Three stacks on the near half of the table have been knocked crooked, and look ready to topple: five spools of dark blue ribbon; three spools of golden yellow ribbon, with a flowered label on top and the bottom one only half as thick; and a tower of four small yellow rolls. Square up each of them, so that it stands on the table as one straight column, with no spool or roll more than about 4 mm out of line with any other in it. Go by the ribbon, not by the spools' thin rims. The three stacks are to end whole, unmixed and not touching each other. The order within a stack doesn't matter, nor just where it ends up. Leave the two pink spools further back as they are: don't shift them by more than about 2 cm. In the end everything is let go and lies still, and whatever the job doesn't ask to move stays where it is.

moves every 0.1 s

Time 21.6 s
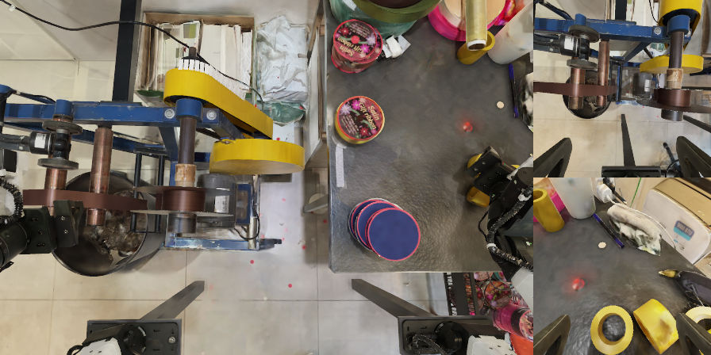C582 R630688287545557568583500445093 L418648261502590543600497503094

R492505493481488499500
R491510493477484500500
R491516492474481500500
R491522491472480501500
R489528490470478501500
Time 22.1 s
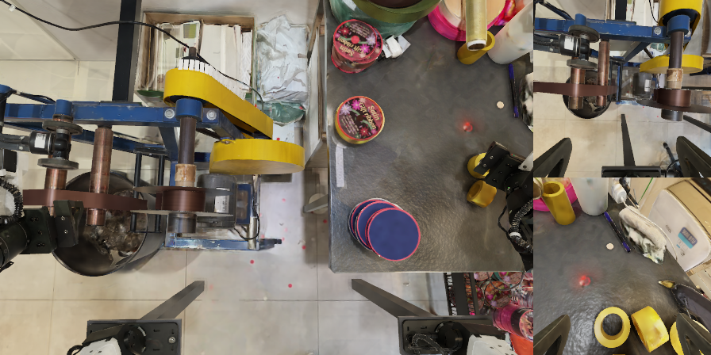C582 R629682289538565565590491457093 L418648261502590543600497503094

R488532488469478502500
R488531487469477502500
R488529487469477503495
R488527486469477503495
R488528484469478503493
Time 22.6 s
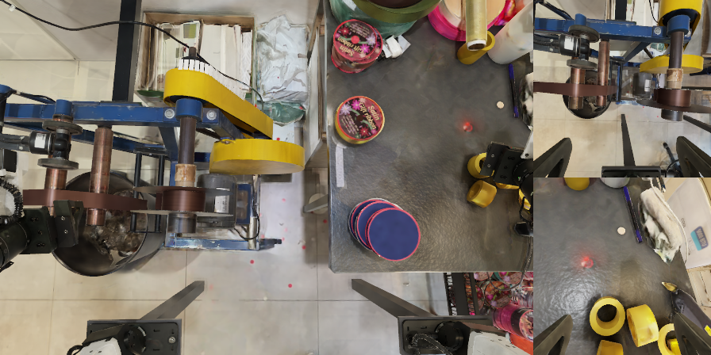C582 R629683291527579554596480480088 L418648261502590543600497503094

R488528482470478504495
R488528481469478504493
R488527480469478505495
R488526480469478505493
R489525478469478505495
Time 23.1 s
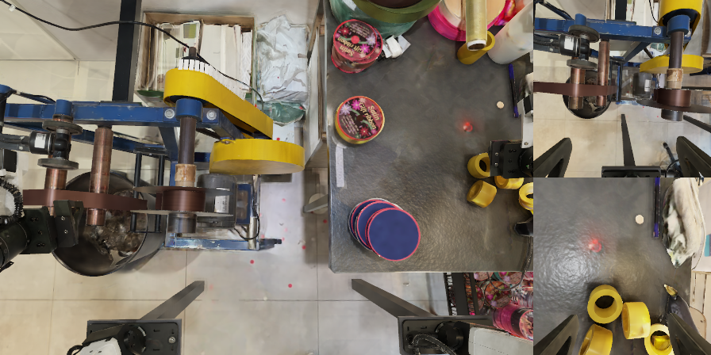C582 R628683292519590539597477506077 L418648261502590543600497503094

R489525476469478506493
R489525475469478506495
R489524474469479507494
R489523473468479507500
R489522473468479507500
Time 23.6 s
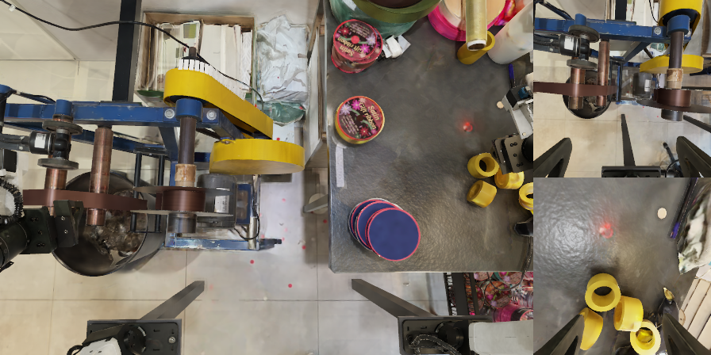C582 R628684293514597522593479531069 L418648261502590543600497503094

R489522472469480507500
R489523473470481507500
R490523474472483507500
R490526476476486507500
R490527476479489507500
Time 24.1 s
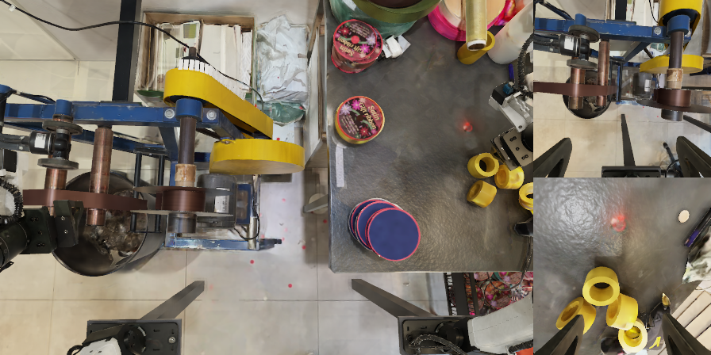C582 R628686294512599509586486548069 L418648261502590543600497503094

R490526476481492506500
R491525478483494506500
R492525480485496506500
R492526480485497506500
R492527479485497506500
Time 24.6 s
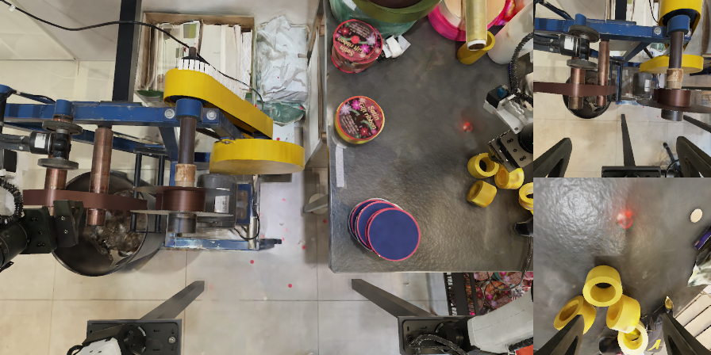C582 R628688293511599505584488552069 L418648261502590543600497503094

R491528478485497506500
R491527478485497506500
R491527478485497506500
R492526479486498506500
R492525479486498506500
R492525479486498506500
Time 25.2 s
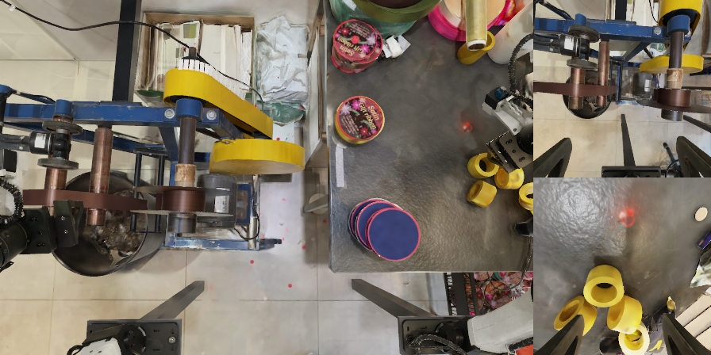C582 R628689292511599504584489553069 L418648261502590543600497503094

R491525480486497506500
R492522482487498506500
R492514484490498505500
R494504488494499503500
R496499492497499502500
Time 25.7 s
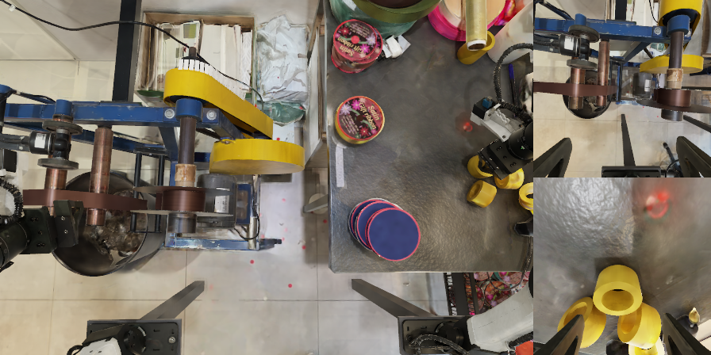C582 R626696288506600493583499555069 L418648261502590543600497503094

R498497496
R500497498
R500497500
R500498501
R501498502
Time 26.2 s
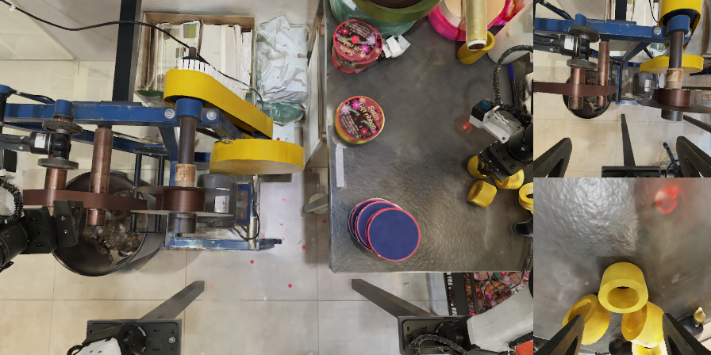C582 R625696287505599491583501556069 L418648261502590543600497503094

R501498502
R501498502
R500498502
R501498502
R501498502
R501498502
R501500503
R501503504502501499500
R501509505
R501514506503501499500
R501520505
R501523505
R501520506503501499500
R501517507504501499500
